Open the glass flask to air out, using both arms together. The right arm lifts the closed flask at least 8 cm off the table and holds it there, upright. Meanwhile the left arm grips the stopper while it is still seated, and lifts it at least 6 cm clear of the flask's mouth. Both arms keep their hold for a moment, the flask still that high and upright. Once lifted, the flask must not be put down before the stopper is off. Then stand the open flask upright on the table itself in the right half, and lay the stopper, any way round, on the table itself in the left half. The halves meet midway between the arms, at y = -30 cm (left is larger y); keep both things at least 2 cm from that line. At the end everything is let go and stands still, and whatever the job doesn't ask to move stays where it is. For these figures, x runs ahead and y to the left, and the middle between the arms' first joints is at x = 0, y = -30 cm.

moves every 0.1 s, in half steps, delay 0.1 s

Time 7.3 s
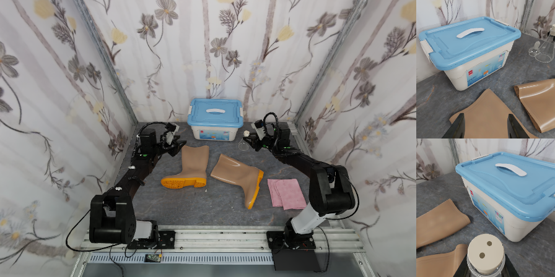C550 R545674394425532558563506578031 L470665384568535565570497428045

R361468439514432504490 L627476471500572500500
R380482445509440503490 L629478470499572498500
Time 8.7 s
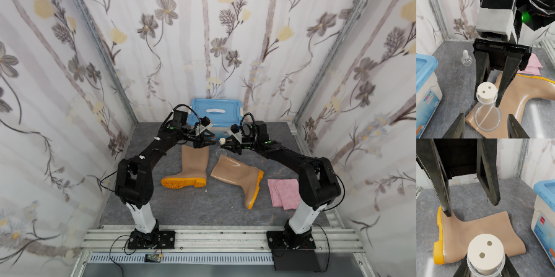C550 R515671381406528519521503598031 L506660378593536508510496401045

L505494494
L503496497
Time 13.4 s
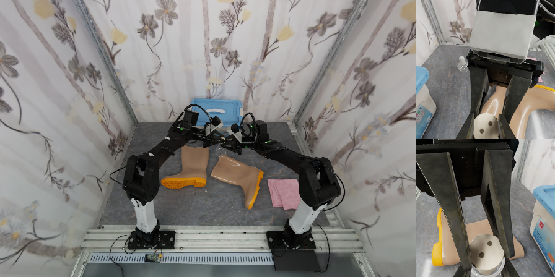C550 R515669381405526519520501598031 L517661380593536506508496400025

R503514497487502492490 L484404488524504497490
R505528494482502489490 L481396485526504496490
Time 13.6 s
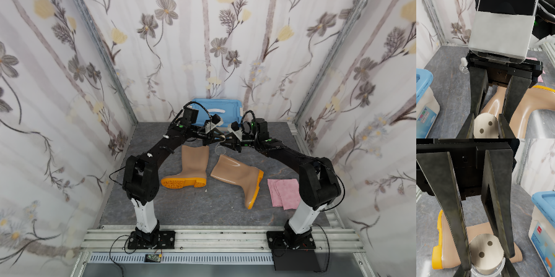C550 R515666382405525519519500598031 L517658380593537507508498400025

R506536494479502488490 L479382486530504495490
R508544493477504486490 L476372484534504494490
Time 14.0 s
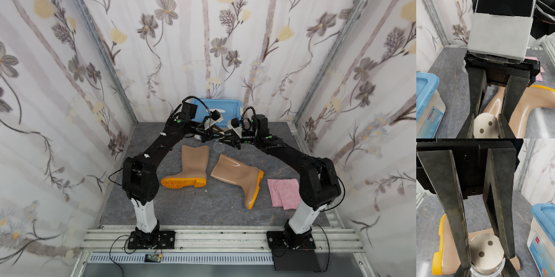C550 R513659382404522517516496599031 L515651380592539508508502400025

R515588493466508479490 L472350486532504488490
R517602495464510478490 L473356487529504487490
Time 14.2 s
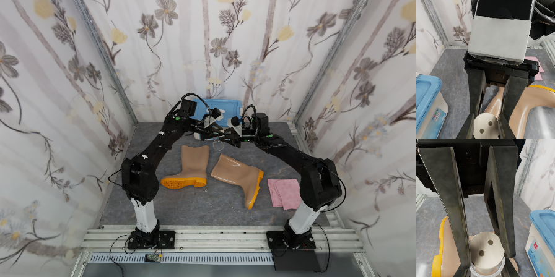C550 R512658381404522517516496599031 L515645379592539509507506400025

R515588495469508482490 L469394489520502492490
R511546496489504493490 L481466485492502500490
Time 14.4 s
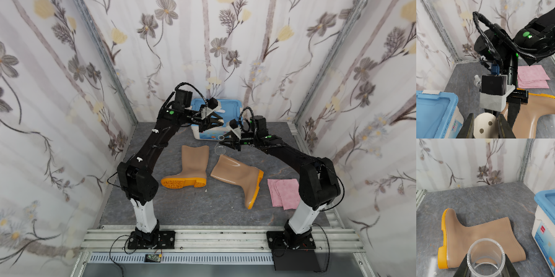C550 R513664381406529517519503598031 L514633380594533512507516402025

R506516498504500501490 L489506491474502504490
R503500501513498507490 L492522496464500505490
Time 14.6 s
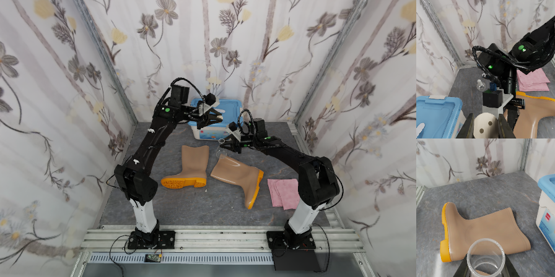C550 R515671380407534517521510597031 L512625378594530513507519402025

R497488503520498510490 L495536504458500505490
R495480504521498512490 L494538506458498505490
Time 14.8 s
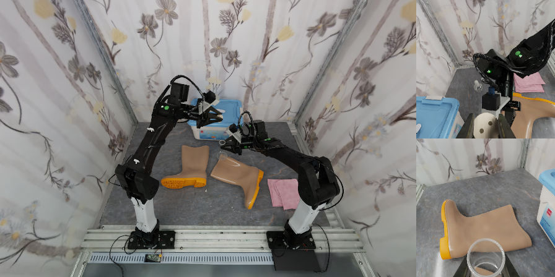C550 R515673380407534517521510597031 L512624378594531510506514401025

R495474504521498512490 L493532504463498503490
R495468504518498511490 L492526502471498503490
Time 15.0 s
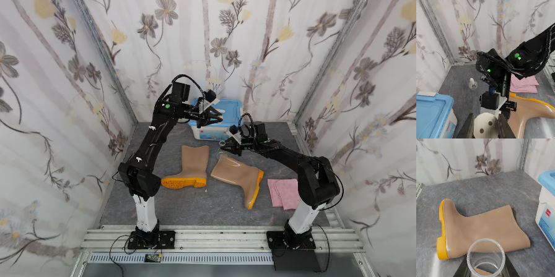C550 R515674380407533518521508597031 L512625378594532508506508400025

R495466504514498510490 L494522502480500502490
R496468501511496507490 L495520504486500502490
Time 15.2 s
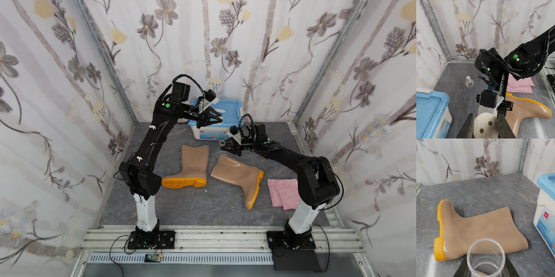C550 R515674381407531519521504598031 L512625377594533507506502400025

R496472499509496508490 L494522506489500504490
R497474497506496506490 L494522508489498504490
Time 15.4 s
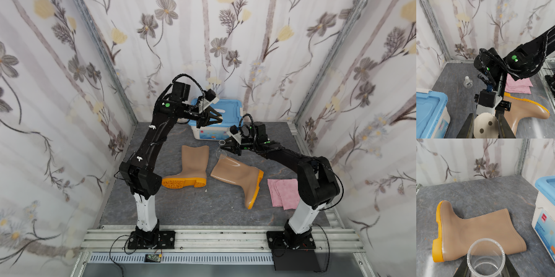C550 R515673381407530519521503598031 L512625377594533506506500400025

R497476497504496505490 L496520508492498502490
R498482494 L497512503
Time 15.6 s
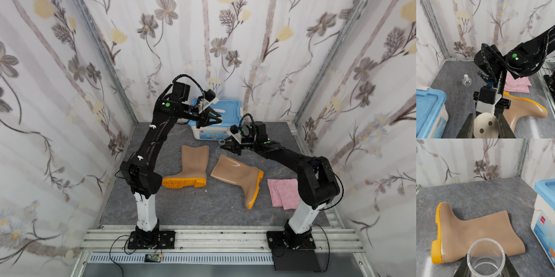C550 R515672381406529520521502598031 L511626378594534505507498400025

R499486496 L498506501
R499486498 L500506500
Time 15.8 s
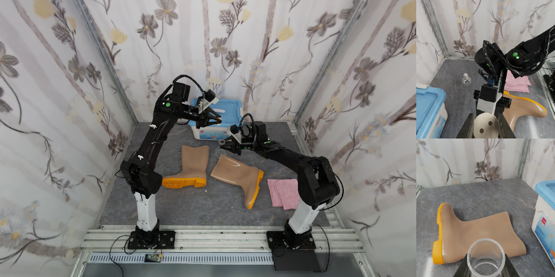C550 R515672381406528519520502598031 L511627378594534505507497400025

R500488500 L500506500
R500490500
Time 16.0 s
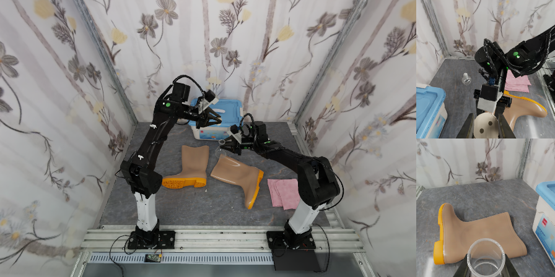C550 R515671381406528518520502598031 L511628378594535505507496400025

R500494500 L499496498
L499492498
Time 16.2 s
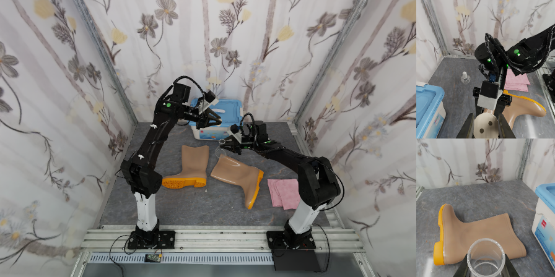C550 R515670381405527518519502598031 L511629378593535505507495400025

L499492498
L499492498
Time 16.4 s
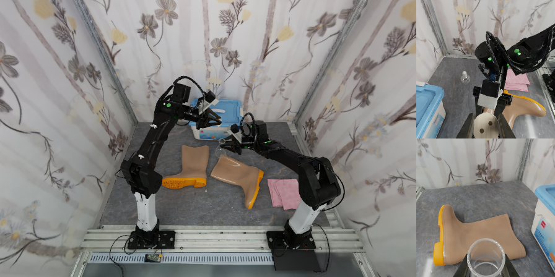C550 R515670381405527518519501598031 L511629378593535505507495400025

L499492498
L499492498
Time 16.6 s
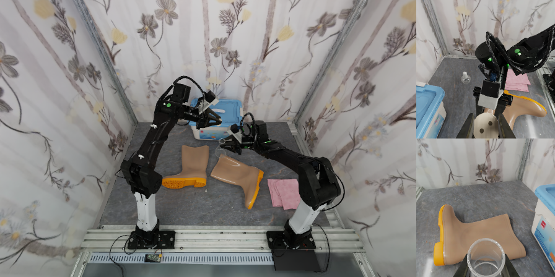C550 R515670381405527518519501598031 L511629378594535505507495400025

L499492496
L499492496
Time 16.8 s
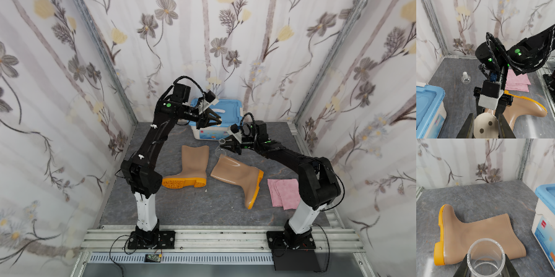C550 R515670381406527518519502598031 L511629379594535505507495400025

R506500505502504499490 L487498500502496499490
R511500509502506499490 L476506505502492499490
R528500516502512499490 L446522515500480500490
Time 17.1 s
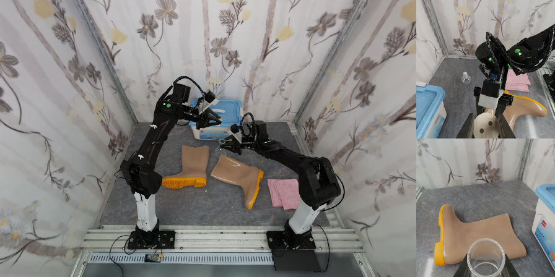C550 R515670381406527518520502598031 L510629378594535506508495400025

R541502525500518500490 L422534526502470499490
R562504537500528500490 L393550540504456501490
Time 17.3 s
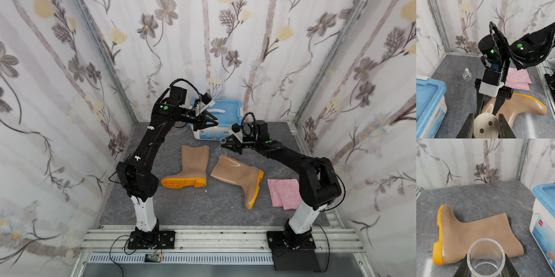C550 R517669382406527520522502598031 L506632379593535509512493401025

R576510543500534500490 L376554553509448501490
R591516551499542498490 L369558562511444501490
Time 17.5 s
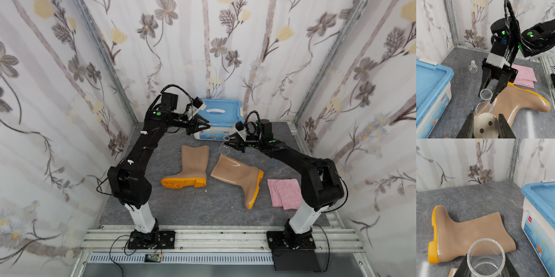C550 R522668384407526526528501596031 L497638380592536518523490403025

R600514559499546498490 L368558568513442502490
R603512562499548498490 L367562569513442502490
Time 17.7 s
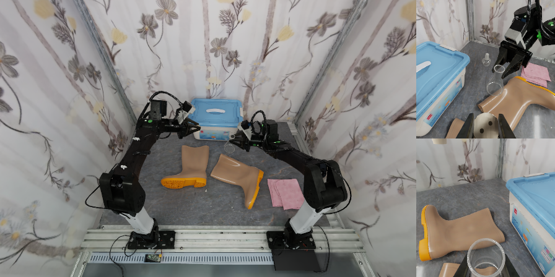C550 R527669387409526533535502594031 L489642382589536528534490406025

R606510563501550497490 L364560568512440505490
R606510563501550497490 L364560568512440505490
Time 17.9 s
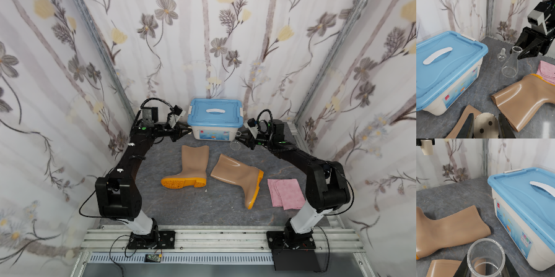C550 R536669392414527543545502589031 L478649386584536541547491412025

R608510563501550497490 L363560566512440505490
R606518563502550499490 L370568561512442505490
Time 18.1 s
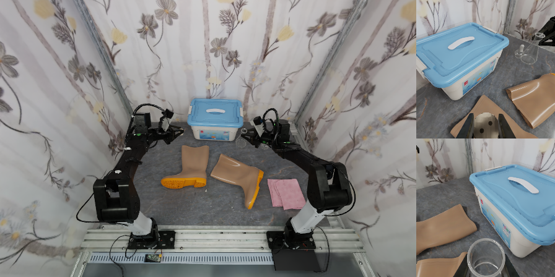C550 R546669398421527556558502581031 L465657391574537556563491423025

R605528561500550500490 L374576560510444505490
R590554554500546500490 L385586555510446505490
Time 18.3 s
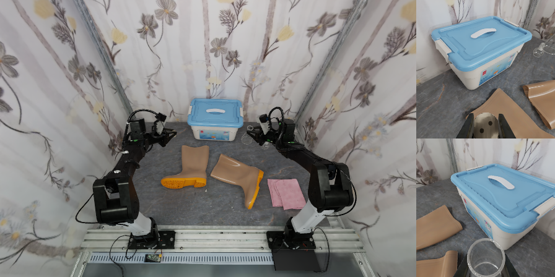C550 R554668402429527565567501574031 L455664394565537566573491433025

R576582548497544499490 L395596554510448505490
R551612536497534499490 L413618550508454506490
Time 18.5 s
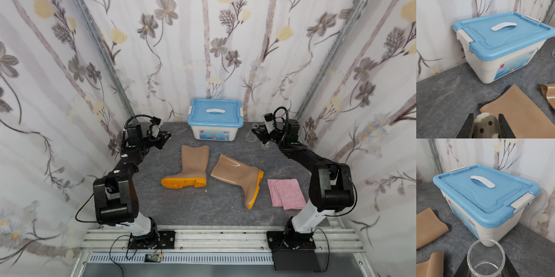C550 R561669406436526572575500566031 L447671397556537574581493442025

R536626527496528499490 L424632547506456505490
R524620518499524498490 L439630540508460506490
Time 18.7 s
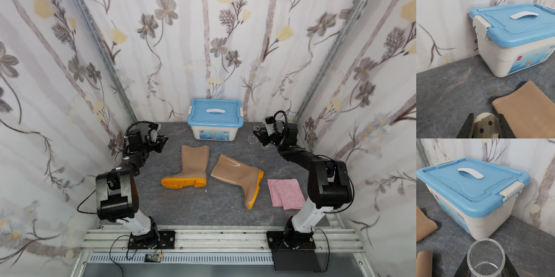C550 R564678407441528576579502561031 L442682399548538579587492451025

R517608516504522499490 L450626535511464507490
R512590513508518498490 L455616531513466507490
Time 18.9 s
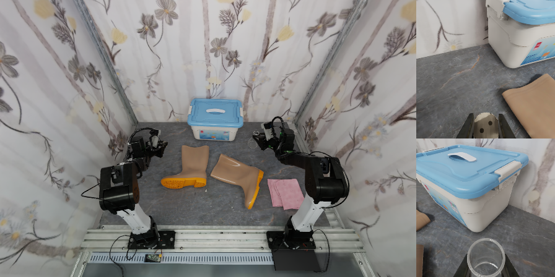C550 R566687408445530578582503557031 L438694400541540582590492458025

R510582512508516498490 L459612530514468506490
R505566509508512498490 L469588527514474506490
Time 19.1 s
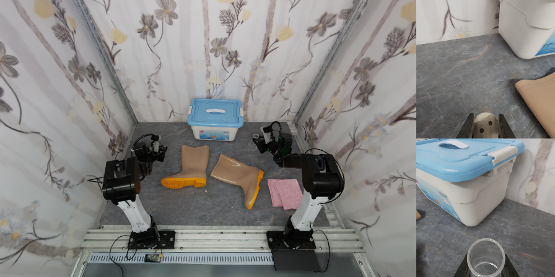C550 R567694408448530580584503554031 L436706401535540584593492465025

R502552506506508500490 L476564524514480506490
R501542502506506500490 L483534520515486508490
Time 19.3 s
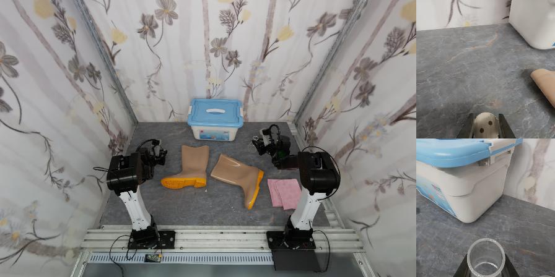C550 R567698409449529581585502553031 L434715402530540586595492470025

R500538500504506499490 L489522518514490506490
R499536498 L493516513508494506490
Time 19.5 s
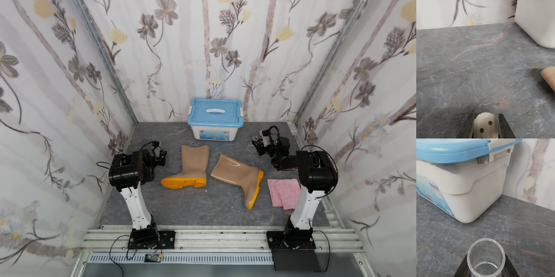C550 R567699409449528582585501552031 L433717403528539588596494472025

R499532496 L496518508503494503490
R499532496 L497516505
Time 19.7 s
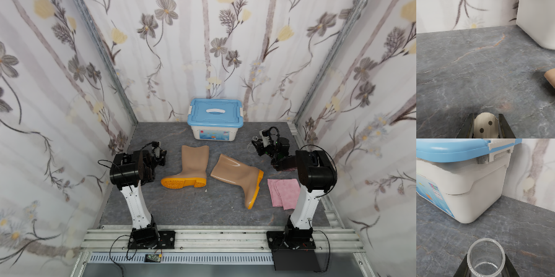C550 R567700410449526582585501552031 L432717404527536589596496473025

R500534494 L499516503
R500534494 L499520503
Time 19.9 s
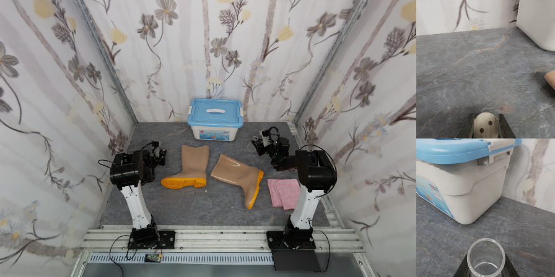C550 R567699410449526582585500552031 L432716404527535590596496473025

R500536494 L498522501
R498532494 L500520500
